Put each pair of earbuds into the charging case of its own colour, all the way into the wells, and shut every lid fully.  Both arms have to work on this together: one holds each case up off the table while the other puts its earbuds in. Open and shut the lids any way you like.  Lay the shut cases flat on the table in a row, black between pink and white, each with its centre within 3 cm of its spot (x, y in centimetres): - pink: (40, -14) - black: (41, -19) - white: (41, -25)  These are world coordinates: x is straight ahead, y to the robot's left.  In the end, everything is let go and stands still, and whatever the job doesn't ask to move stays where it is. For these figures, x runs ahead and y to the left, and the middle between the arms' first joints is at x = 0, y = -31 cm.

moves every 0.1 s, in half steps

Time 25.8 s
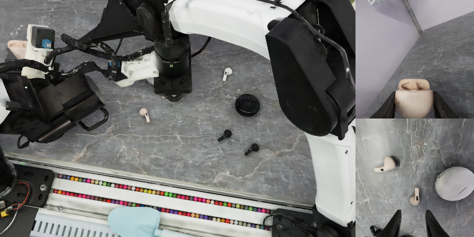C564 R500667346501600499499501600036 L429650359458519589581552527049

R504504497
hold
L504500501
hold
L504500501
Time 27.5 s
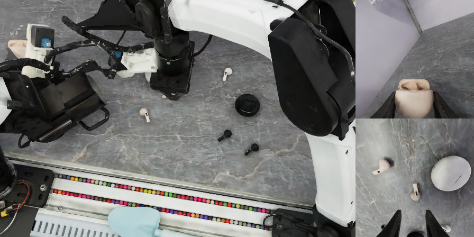C564 R501665346502600499522501598036 L429650360458519589582551528049

R496478503502594502500
R495478505502598502500
R493478507503600504500
R491478508503602504500
R491480508503602504500
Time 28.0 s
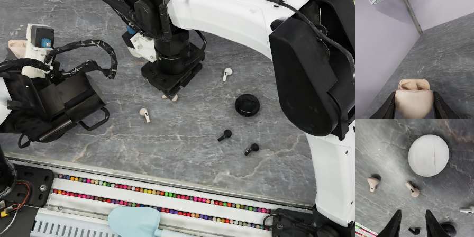C564 R501664346502600498571500570036 L429650360458519589582551528049

R491482508503602504500
R493486507505602503500
R493490507502602502500
R493490507502602502500
R493492507504602501500
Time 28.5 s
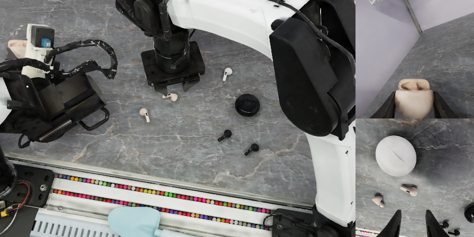C564 R501664346502600497598499518036 L429650360458519589582551528049

R493494507504602501500
R494494509504602501500
R494496509504602501500
R494498509504602501500
R494500509504604501500
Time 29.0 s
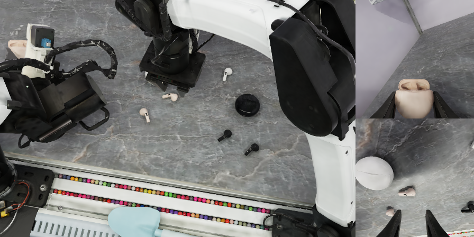C564 R500664346501600497594498465036 L429650360458519589582551528049

R494502509504604501500
R495502507502602502500
R497506507502602502500
R499508504502602500500
R501520504502582500500
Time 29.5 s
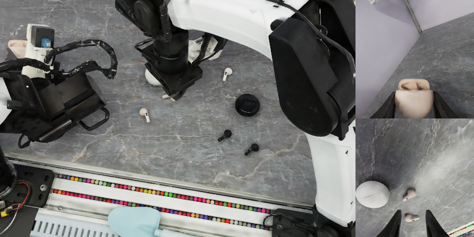C564 R500664346500600498553499415036 L429650360458519589582551528049

R499530504502562500500
R499526504502538500500
R497516507502522500500
R497508507502512500500
R501508504500506498500
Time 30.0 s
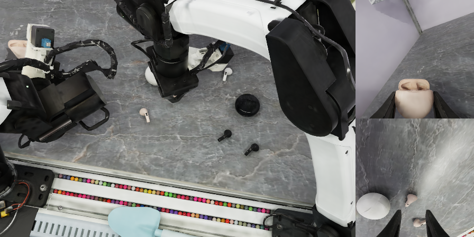C564 R500667346499600499535500406036 L429650360458519589582551528049

R501508504
R502508502
R502508502
R502508502
R502506502
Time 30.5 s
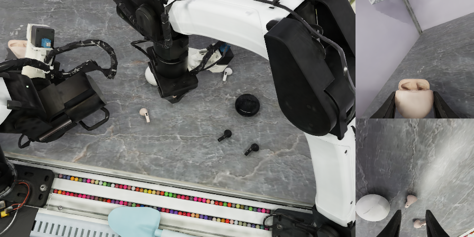C564 R500668346500600499534499406036 L429650360458519589582551528049

R501504504
hold
R501498504
R501496504
R501496504
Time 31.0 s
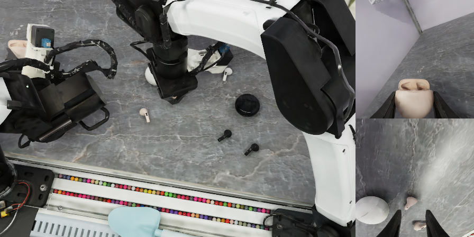C564 R499668347500600498534498406036 L429650360458519589582551528049

R500496502
hold
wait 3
R504500501498506509500
R506502501495512519500
R506504501493516528500
